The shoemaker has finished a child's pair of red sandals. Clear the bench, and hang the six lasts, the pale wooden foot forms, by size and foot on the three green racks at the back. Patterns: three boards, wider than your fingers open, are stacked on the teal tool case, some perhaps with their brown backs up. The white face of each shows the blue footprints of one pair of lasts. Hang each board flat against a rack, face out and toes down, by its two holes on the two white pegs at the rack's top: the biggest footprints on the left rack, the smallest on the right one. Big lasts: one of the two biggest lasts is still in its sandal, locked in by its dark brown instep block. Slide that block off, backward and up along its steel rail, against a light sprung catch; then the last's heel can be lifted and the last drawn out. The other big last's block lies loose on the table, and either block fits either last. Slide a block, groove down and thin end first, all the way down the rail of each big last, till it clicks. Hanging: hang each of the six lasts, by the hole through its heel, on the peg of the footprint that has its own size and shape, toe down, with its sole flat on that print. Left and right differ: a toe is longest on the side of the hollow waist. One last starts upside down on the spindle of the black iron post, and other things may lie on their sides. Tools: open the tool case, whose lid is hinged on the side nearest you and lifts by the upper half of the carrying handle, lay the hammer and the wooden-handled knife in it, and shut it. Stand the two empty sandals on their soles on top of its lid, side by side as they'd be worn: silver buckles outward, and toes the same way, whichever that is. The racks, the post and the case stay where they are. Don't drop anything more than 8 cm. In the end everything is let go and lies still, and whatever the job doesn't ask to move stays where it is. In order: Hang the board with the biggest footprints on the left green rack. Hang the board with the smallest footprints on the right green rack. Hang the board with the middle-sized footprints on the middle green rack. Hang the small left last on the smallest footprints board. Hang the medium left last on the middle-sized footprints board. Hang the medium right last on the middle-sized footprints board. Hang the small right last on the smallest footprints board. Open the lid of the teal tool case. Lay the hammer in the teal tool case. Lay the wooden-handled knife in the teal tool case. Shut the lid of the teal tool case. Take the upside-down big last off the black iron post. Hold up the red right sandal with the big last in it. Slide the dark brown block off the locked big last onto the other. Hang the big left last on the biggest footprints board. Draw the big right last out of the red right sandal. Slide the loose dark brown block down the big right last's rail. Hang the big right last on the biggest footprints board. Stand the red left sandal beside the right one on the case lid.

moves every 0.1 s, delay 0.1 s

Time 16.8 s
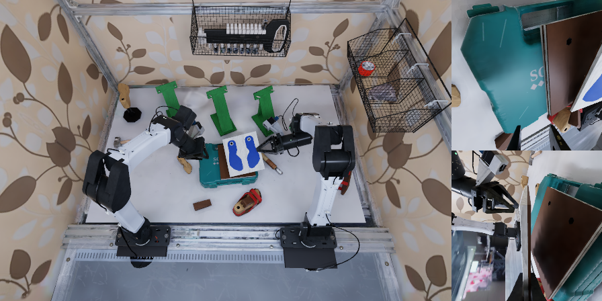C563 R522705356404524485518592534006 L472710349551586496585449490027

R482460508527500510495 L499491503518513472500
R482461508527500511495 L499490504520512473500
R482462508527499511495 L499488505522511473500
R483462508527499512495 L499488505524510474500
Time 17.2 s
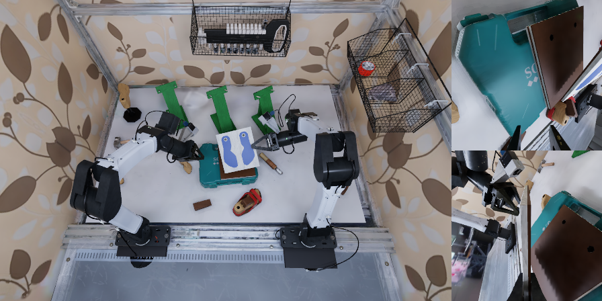C563 R516700357404525488514581557006 L468709349568573503571434477027

R483461508528498512495 L498487505525509475500
R483461507529497512495 L498486505527509476500
R483461506530496512495 L497485506529508477500
R483462505530495512495 L497485506530508479500
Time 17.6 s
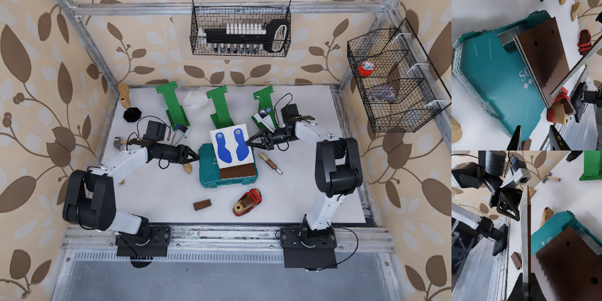C563 R511695358403524491509565576006 L465709349581557513557427463027

R483462504530495512495 L497484506531508480500
R484463503531495511495 L497482506532508481500
R484463502531495511495 L496481505533508482500
R485464503532495510495 L496480505535509483500
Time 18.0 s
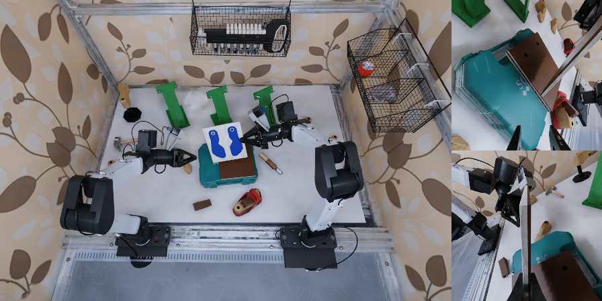C563 R505692360403521492502544590006 L462708350589541522546429446027

R485466503532495509495 L496479505536509485500
R488468503529495508495 L496480505536510486500
R490470502527496508495 L497483504534510488500
R495473502521498506495 L498483503534512489500
